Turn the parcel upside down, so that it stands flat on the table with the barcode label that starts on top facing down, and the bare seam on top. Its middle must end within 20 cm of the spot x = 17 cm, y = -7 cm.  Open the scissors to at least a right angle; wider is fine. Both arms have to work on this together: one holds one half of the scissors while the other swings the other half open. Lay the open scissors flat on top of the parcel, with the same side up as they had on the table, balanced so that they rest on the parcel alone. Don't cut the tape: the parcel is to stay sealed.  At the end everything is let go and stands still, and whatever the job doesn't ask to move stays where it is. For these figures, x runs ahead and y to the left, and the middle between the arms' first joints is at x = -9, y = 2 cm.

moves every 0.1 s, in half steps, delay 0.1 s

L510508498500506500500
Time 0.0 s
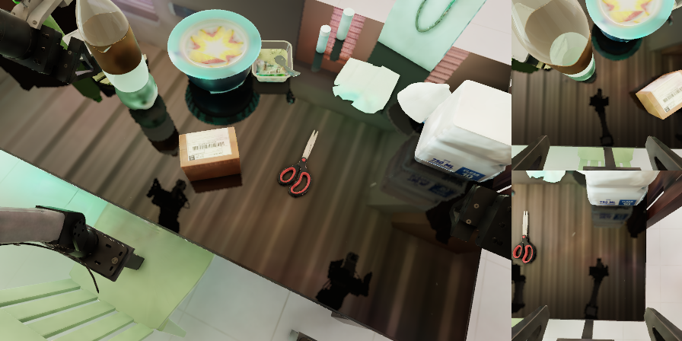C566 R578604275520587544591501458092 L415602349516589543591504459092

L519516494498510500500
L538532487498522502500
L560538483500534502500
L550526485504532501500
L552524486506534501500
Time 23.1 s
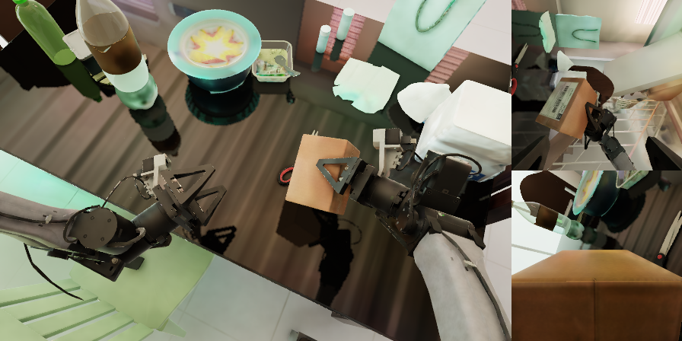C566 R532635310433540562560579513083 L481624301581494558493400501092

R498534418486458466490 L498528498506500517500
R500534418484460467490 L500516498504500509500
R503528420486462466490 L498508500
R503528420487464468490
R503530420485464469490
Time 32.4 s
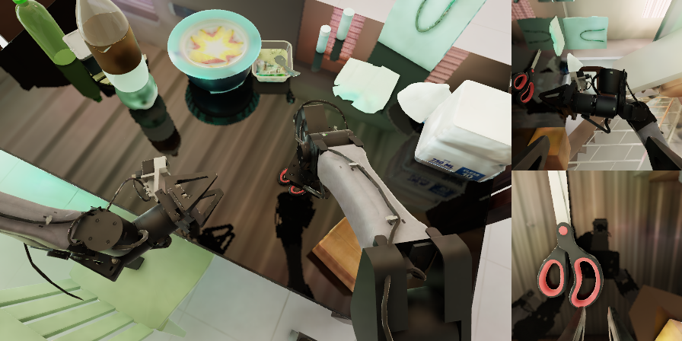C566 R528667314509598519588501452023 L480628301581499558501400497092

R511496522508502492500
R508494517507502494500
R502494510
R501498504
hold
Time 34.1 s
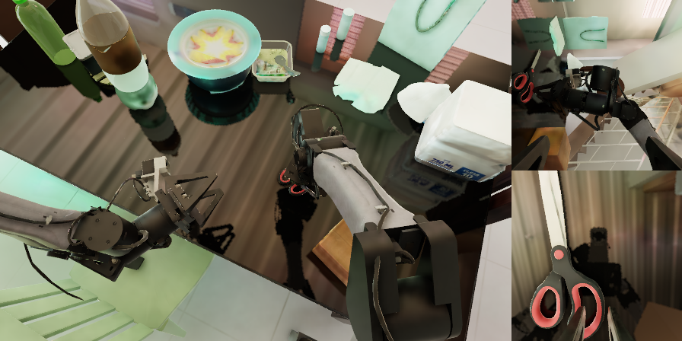C566 R530672319514596524586500449023 L480628301581499558501400497092

R503530485
R503530485
R503526485
R503522485
R503516485
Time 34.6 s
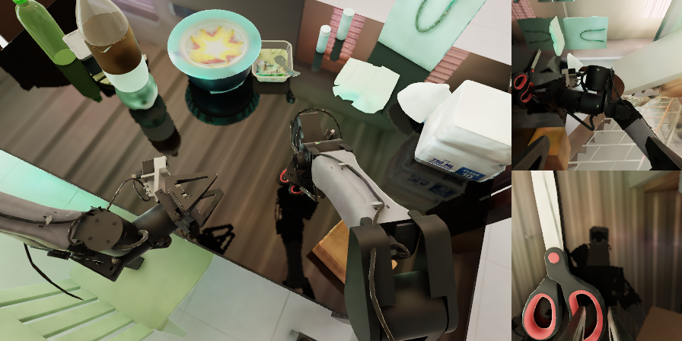C566 R530675319514596524586500449023 L480628301581499558501400497092

R504514483
R504516481
R503512485
R502506491
R501502496
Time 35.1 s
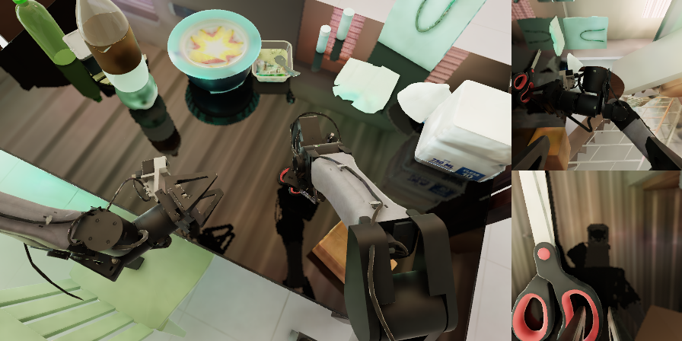C566 R530677317514596523586499449023 L480628301581499558501400497092

R501502496
R501502496500500500478 L500500500500500500460
R501502496500500500478 L500500500500500500460
R503502493498500500492 L500500500500500500472
R503502493498500500492 L500500500500500500491
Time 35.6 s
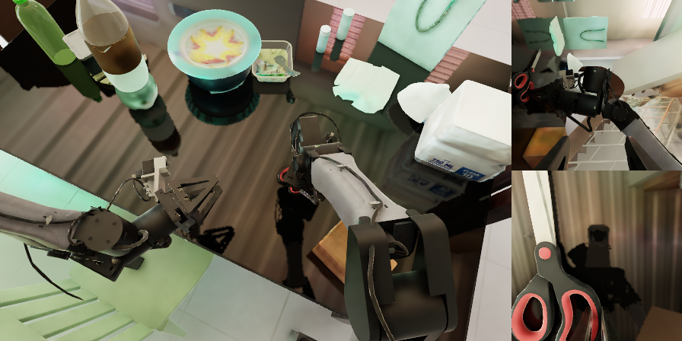C566 R530677318514596523586500449010 L480628301581499558501400497051

R503502493498500500492 L500500500500500500495
R503502493
R503502493
R503502493
R504488491
R506476488498498500492
R513450475498494500492 L510502492
R520424463500490500492 L519504483
R519414457500488500492 L522502481
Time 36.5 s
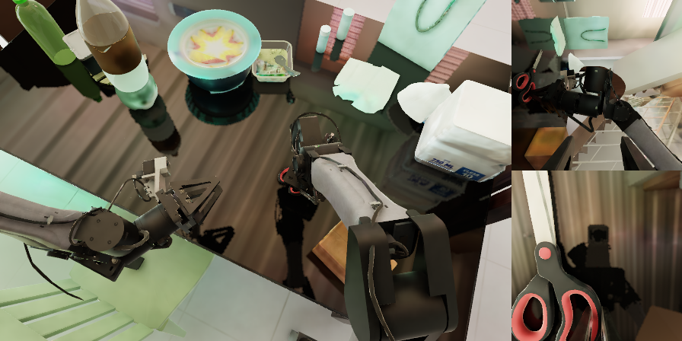C566 R530677316514596523586499450010 L481630300581501558503400497045

R524400454502486502492 L536488467498500492500
R532402450502484502492 L550476458497500486500
R535408435498482502492 L562478449495500487500
R534408431497480503492 L566480446495498487500
R527408430497478505492 L566482446495496487500
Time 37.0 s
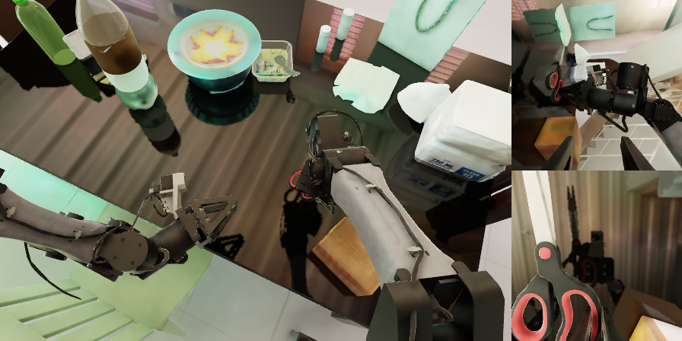C566 R535662309514596525589498455010 L489634292583504555508400496045

R526410431497478505492 L565488444495496487500
R514434444497480507492 L545486463493496487500
R515444437495480507492 L545486461493496489500
R517450431495478507492 L550488458493496489500
R523446421497476507492 L565496442494498491500
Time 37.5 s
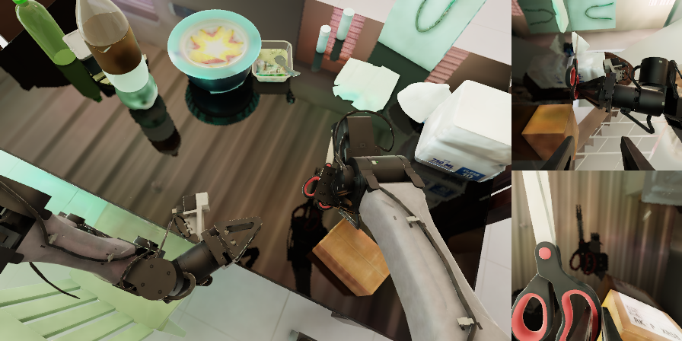C566 R541651300513596526593497463010 L501635283584503555505400496045

R515450439500480508492 L548498457497498495500
R514460435502476508492 L544498459497498495500
R516474427500474508492 L550500456497496497500
R526478414500472508492 L565508442497498497500
R514474435502476508492 L549508454
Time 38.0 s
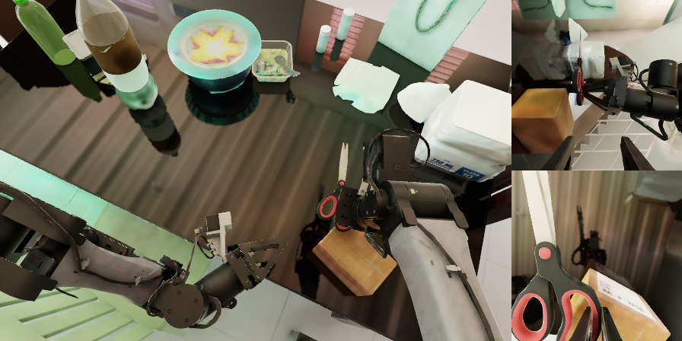C566 R548646288511596525596496471010 L512636274584501554502400498045

R513476438504472507492 L545514455
R511482432502468510492 L549514454499498504500
R522484417502468510492 L565516441
R510482436504472509492 L547516453
R503482440504470509492 L547522455501500506500
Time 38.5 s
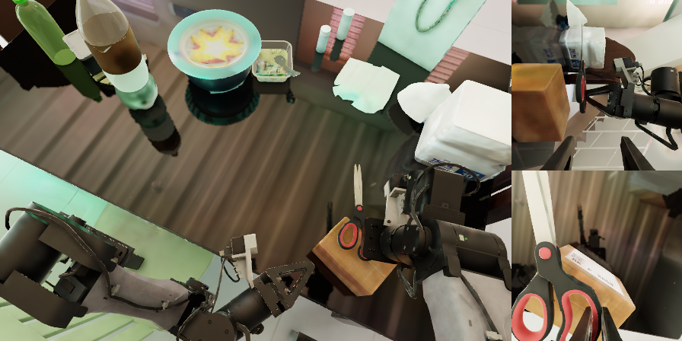C566 R556645275509597524598496480010 L523637264585500553500400500045

R501486440504468509492 L549524454501498506500
R506486437504470509492 L556522449
R500486445506472509492 L545520453501500506500
R489486459506474509492 L538520469502496508500
R483488471506476509492 L536518480501492506500
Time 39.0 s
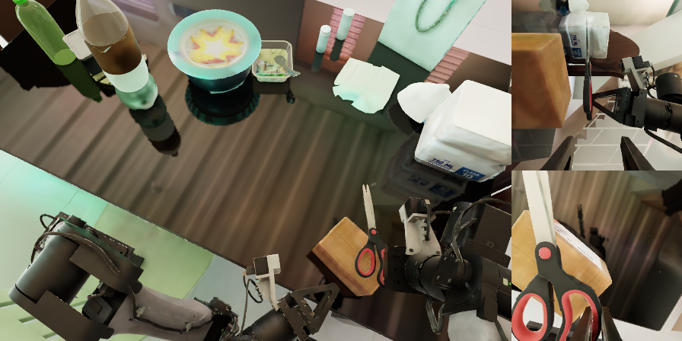C566 R562644265506597524599496490010 L532639256585501553501400500045

R481488478507480511492 L535516484501490506500
R482486482508484510492 L528518490501492506500
R482486484508486510492 L523516493501492506500
R480486486508488508492 L519514494501492506500
R477486489508490508492 L518514500501490506500
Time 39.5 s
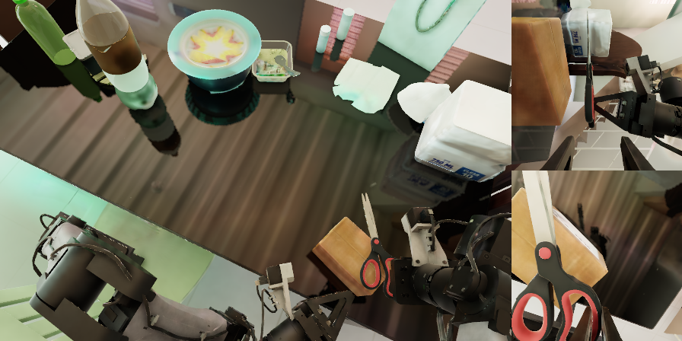C566 R564645261504597524600496497010 L538640253583501555501400500045

R476486493508490510492 L516514507501490506500
R476486493508492510492 L517514511501488506500
R476486495508494510492 L514514509503490505500
R477486497508494508492 L510512506503492503500
R479488497508496508492 L506512507503492505500
